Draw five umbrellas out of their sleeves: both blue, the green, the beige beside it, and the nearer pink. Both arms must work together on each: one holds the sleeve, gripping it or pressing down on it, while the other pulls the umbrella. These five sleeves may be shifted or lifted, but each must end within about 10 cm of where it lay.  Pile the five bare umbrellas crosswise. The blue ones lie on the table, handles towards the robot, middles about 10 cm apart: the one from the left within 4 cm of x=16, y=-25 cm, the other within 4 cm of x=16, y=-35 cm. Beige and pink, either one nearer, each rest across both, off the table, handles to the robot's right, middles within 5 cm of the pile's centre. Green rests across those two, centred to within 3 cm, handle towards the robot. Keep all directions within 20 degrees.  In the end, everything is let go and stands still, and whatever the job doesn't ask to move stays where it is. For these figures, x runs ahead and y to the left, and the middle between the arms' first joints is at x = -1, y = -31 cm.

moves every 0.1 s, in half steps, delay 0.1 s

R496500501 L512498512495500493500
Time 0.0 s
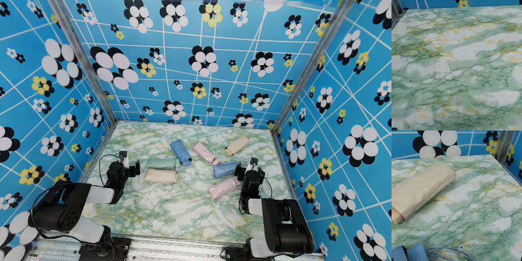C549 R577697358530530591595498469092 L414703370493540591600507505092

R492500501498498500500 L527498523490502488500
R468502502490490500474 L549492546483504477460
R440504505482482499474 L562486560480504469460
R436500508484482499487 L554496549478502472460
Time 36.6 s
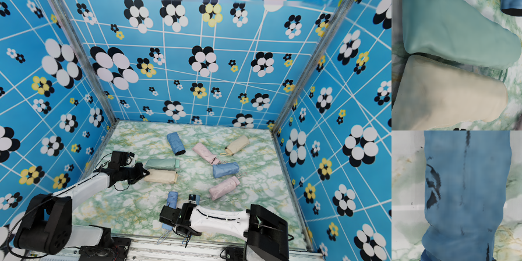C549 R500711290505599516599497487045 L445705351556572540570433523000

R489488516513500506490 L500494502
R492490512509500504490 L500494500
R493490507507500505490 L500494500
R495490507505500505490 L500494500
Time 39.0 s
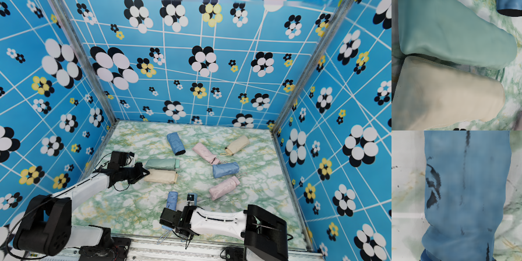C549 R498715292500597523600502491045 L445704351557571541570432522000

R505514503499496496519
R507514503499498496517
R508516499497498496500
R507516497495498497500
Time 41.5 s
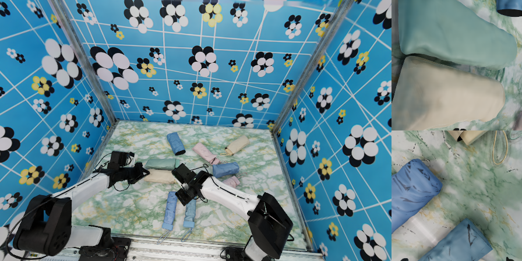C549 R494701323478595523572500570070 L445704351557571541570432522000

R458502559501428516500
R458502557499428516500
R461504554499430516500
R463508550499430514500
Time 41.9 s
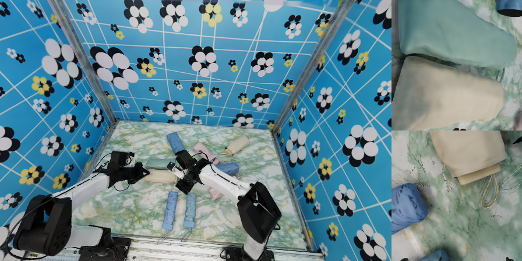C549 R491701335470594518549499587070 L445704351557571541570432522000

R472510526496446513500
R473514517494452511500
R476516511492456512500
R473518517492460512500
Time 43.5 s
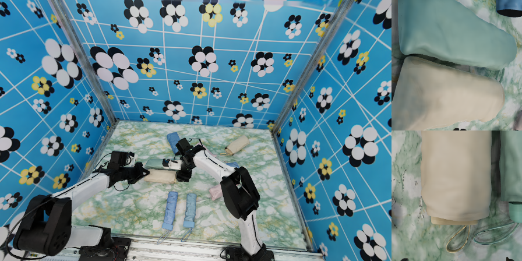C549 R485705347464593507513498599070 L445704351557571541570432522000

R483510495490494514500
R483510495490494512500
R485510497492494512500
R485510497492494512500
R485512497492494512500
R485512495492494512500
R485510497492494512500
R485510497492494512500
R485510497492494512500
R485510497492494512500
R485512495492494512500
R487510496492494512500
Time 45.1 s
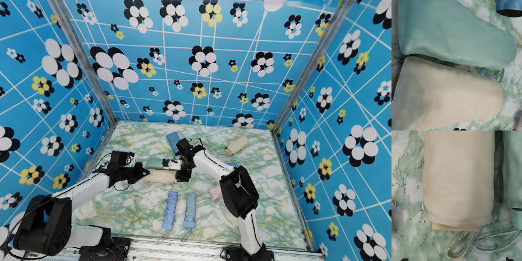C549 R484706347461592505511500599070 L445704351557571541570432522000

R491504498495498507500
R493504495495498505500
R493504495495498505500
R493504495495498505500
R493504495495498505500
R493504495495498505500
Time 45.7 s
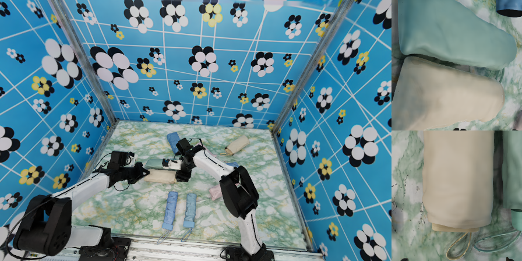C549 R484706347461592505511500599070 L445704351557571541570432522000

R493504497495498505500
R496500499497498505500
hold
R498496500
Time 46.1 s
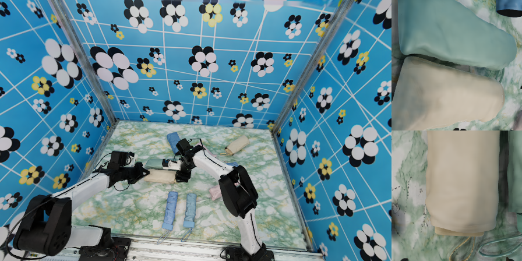C549 R483707347460592503510502599070 L445704351557571541570432522000

hold
hold
R494506501 L489500498
R490514502 L479502498
R482532503 L479502496
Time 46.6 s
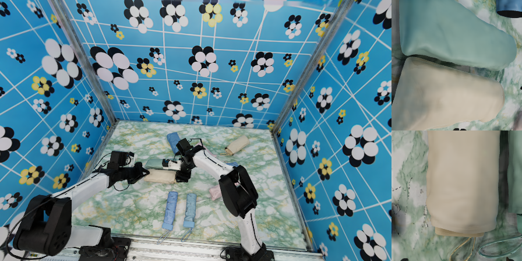C549 R483707347459591502510502599070 L444704351557571542569432523000

R476546502 L484502493
R474556501 L496502491
R471558499 L498502490
R473546495 L502502491
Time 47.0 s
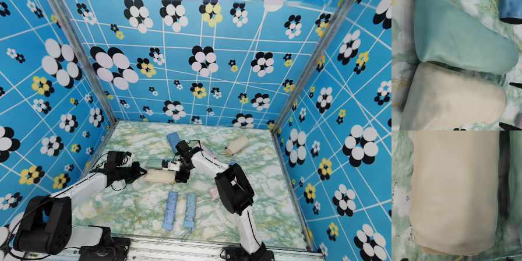C549 R481714349459591503510502599070 L441704352556571542569431523000

R478536492 L500502492
R488522492 L507512497
R494514491 L513520502
R498512490498502498460 L514538501496502503500
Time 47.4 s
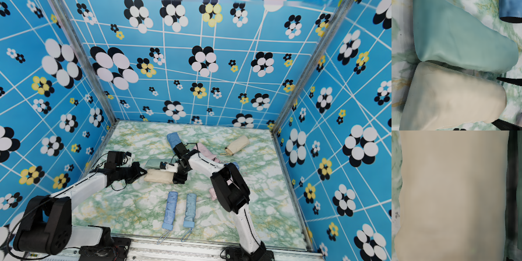C549 R478718350458591503509501600070 L441704352557571542569431523000

R500512488498502498460 L514554499494502503500
R500514488497502496460 L500570480485498509500
R500514488495502497460 L484584458477494517500
R500512488495502497460 L482570457477494517500
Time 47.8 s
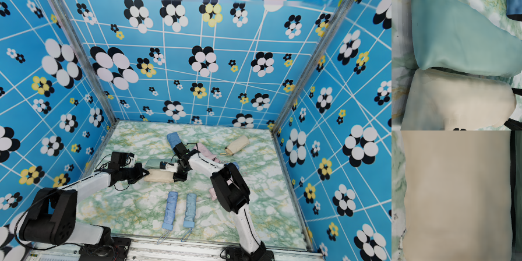C549 R478718350458591504510501600045 L443710352556572540570432524000

R502510487495502497460 L482560459478494514500
R502508487 L481562455476494515500
R514496487 L481560455476494515500
R524484487 L481560455476494515500
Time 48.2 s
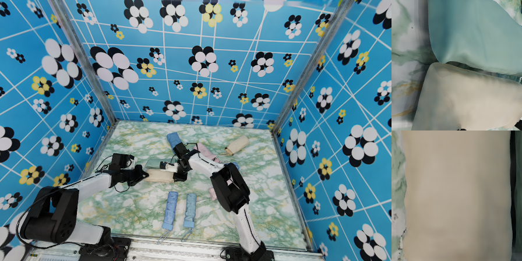C549 R478718350458591504510501600045 L442712351555574539570434526000

R554482484 L481560455476496515500
R577480479498500498490 L481560455476496515500
R572480480 L481560455476496515500
R576482484500496498490 L481560455476496515500
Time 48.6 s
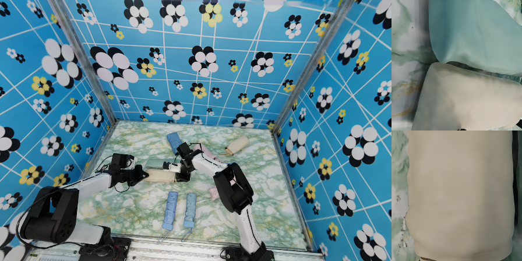C549 R484717349458591503510502599045 L442712351555574539570434526000

R577484486502494498490 L481560455476496515500
R568484481500494500490 L481560455476496515500
R579482485502494500490 L481560455476496515500
R581482487502492500490 L481560455476496515500
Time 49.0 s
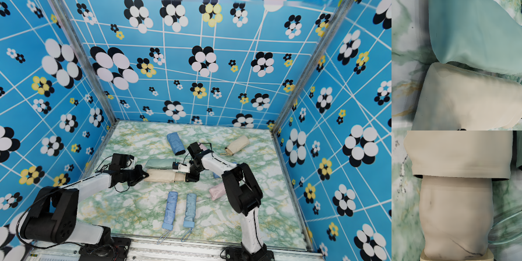C549 R496717349458591502510502599045 L442712351555574539570434526000

R570482485502492500490 L481560455476496515500
R575482486500490498490 L481560455476496515500
R579484487500488498490 L481560455476496515500
R568484485500490500490 L481560455476496515500
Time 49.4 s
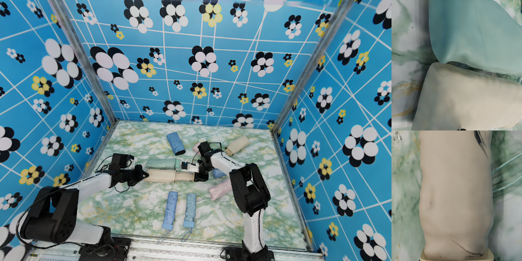C549 R506717349458591501508502600045 L442712351555574539570434526000

R570480485500490500490 L481560455476496515500
R568478485500488500490 L481560455476496515500
R552446476502490500490 L481560455476496515500
R538420464500492502490 L481560455476496515500
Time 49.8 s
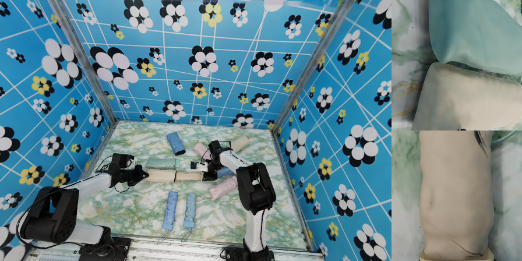C549 R518717350459591500505502600045 L442712351555574539570434526000

R517412462500492502490 L481560455476496515500
R498410447503496504490 L482558457476496515500
R486414436 L482558457478496514500
R478418427499502506490 L482556457478496514500
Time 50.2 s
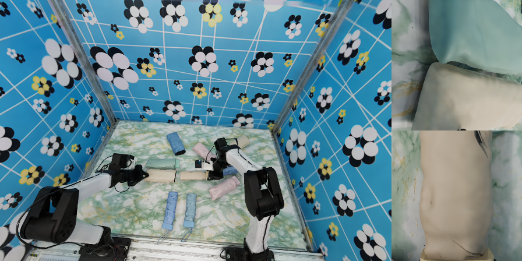C549 R522708347459591500503501600045 L442712351555574539570434526000

R467438411497504505490 L488544468484498511500
R461462402495506505490 L496530478489500508500
R456480396493508503490 L500518490496500503500
R468484429497508505490 L500516490
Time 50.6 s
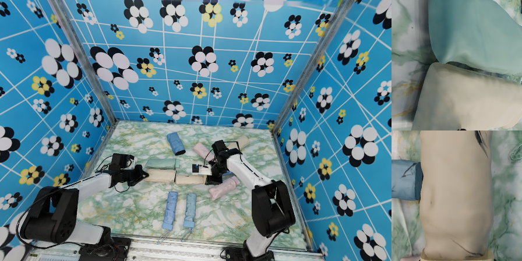C549 R518700335458591500502501600045 L442712351555574539570434526000

R468486441501510504490 L501498494500502502500
R468488449503510506490 L501484496502502500500
R467492443505510505490 L502472500504502499500
R466490447503508506490 L502464502506504497500
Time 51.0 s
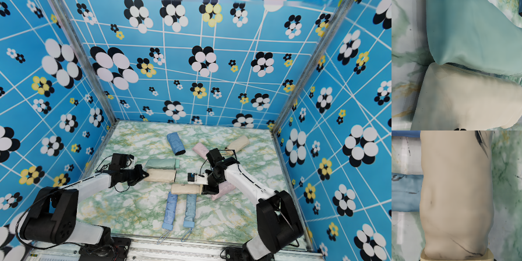C549 R513700324458591498504504600045 L442711352555573540570433525000

R475488466505510505490 L504470499504504497500
R482494479505510505490 L500478492
R485500485507508505490 L495484487
R487502484505506505490 L493484485
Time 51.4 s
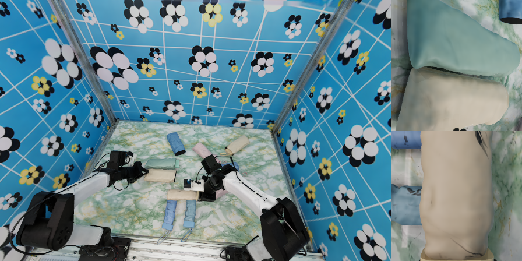C549 R510701318458591498506505600045 L443705353557571542569431522000

R487500486507504505490 L495486485
R486496488507504507490 L497488484
R486494488507504507490 L497488486
R486494488507504507490 L495488487
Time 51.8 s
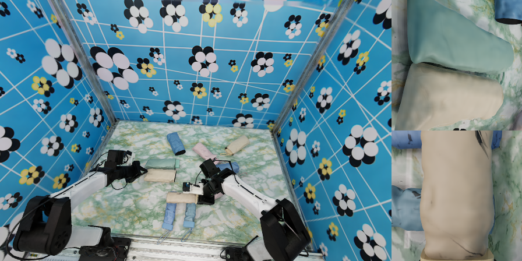C549 R509704315458591498507505600045 L442702352557571542569431523000

R486494490507502507490 L496490489
R489492494507502507490 L498496488
R492488500507502507490 L500500488
R492486501507502505490 L500502490
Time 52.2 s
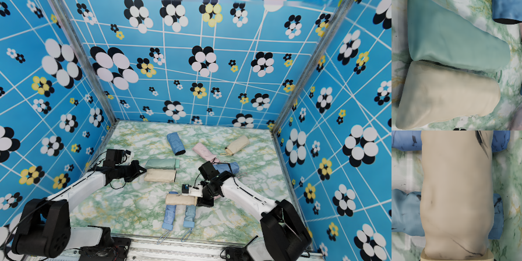C549 R508705314458591499508505600045 L441701352557571542569431523000

R494484499507502505490 L500500492
R494484499507502505490 L500500492
R494484499507502505490 L500500492
R494484499507502505490 L501500494
R494484499507502505490 L501500494
R491484498507500507490 L501500494
R491484498507500507490 L501500494
R491484498507500507490 L501500494
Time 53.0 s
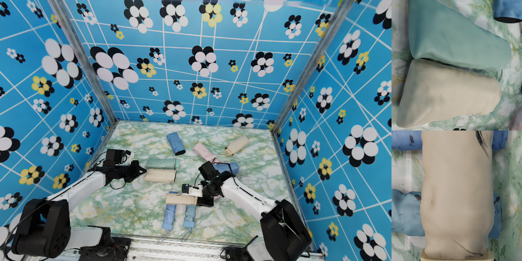C549 R508705314458591499508505600045 L441701352557571542569431523000

R493484497507500505490 L501500494
R493486497507500505490 L501498496
R494488499505500505490
R496492499
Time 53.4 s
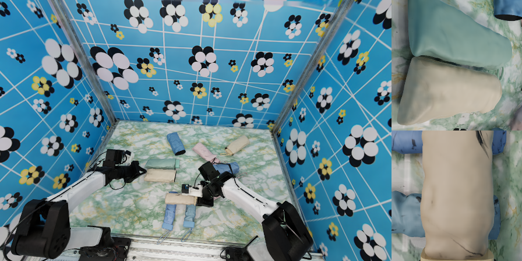C549 R507704314457590500508503600045 L441701351557571541570432523000

R496494499
R496494499
R496494499
R496494499
R496494499
R498494498
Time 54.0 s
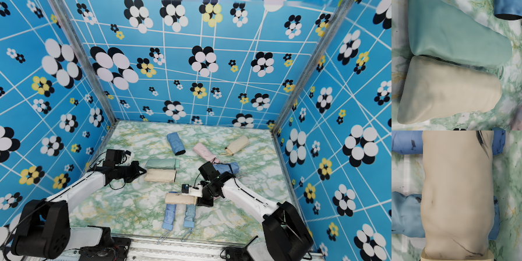C549 R507704314457590501508503600045 L441701351557571541570432522000

R496494499
R498496498
hold
hold
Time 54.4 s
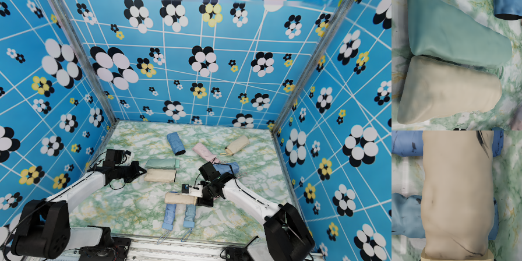C549 R507703314456590502508502600045 L441701351557571541570432522000

hold
R498504500
R496512501500502502490
R496524501
R496534501500502502490
R494534503
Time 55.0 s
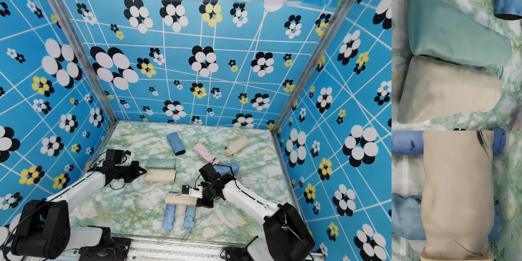C549 R507705313455589502509502600045 L441701351557571541570432522000

R493532505
R493522505
R495516505
R496512503498500500519
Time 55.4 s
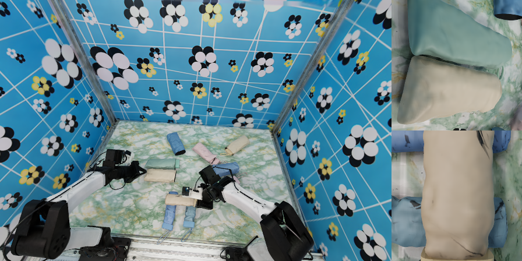C549 R507709313455589503509501600045 L441701351557571541570432522000

R498510502498500500519
R498512500496500499517
R503514495495500497500
R507516493493502495500
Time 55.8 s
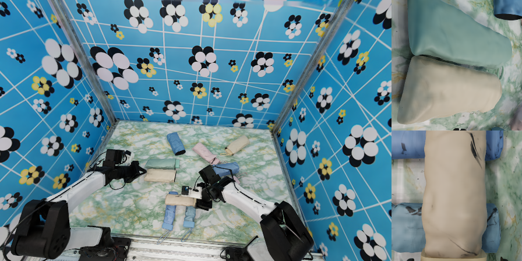C549 R506708315452588505509499600062 L441701351557571541570432522000

R507516493493502495500
R509514492493502495500 L512500498
R513510492493500493500 L524500496498500502500
R521494492493500493500 L549500489497502505500
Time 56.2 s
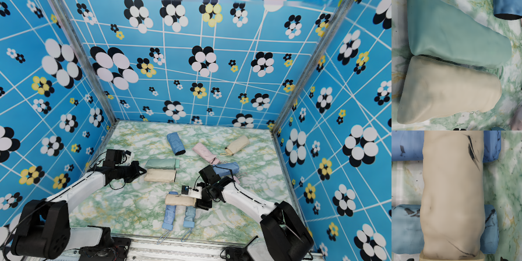C549 R505708315452588506509499600062 L442701351557571540570432522000

R529480492493500493500 L569500487495500507500
R535464493493498493500 L577498489496496509500
R528470499495498495500 L547498499498490509500
R544482506496492491507 L542500504498488509500
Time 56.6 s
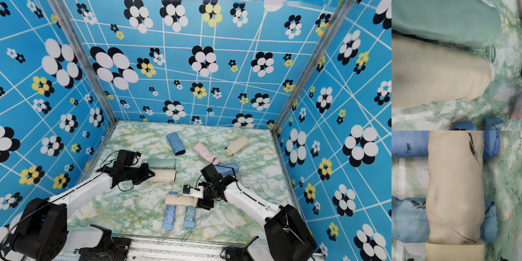C549 R507704315452588505510500600062 L455700346558574534573434517000

R563494512493486487507 L550504505496488509500
R579494522493484483500 L571504497496492511500
R561498513493484485500 L555510500496490509500
R565508508491478483500 L549512501494488509500
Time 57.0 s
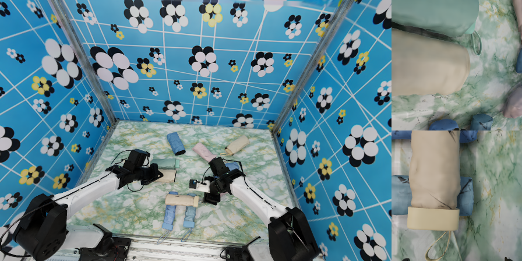C549 R515700320454589507508497600068 L466698344557575533575436516000

R575514508488474482500 L553512500494486511500
R587512520490474479500 L571512497492490512500
R572510513491478483500 L554514494494490511500
R571510507490474481500 L546518495492488512500
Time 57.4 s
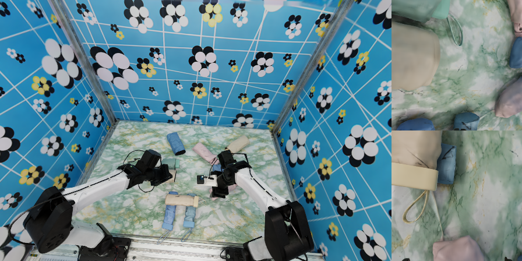C549 R525699326458591505501495600068 L478697342555577531577438516000

R579512508488474480500 L550520495490488514500
R593514519488474478500 L568518491491492516500
R579514509488478480500 L551518492492492514500
R578514504488474480500 L545522491493490516500
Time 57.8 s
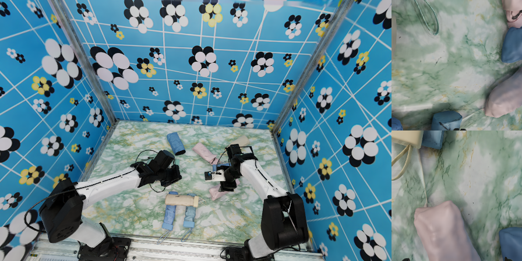C549 R535699332463593503492493599068 L490696340553580528579441516000

R580514503486474480500 L547524489493490516500
R590512512486472478500 L565524488493492518500
R578514504484478481500 L549524489493492516500
R575518498484478481500 L543528492493490516500
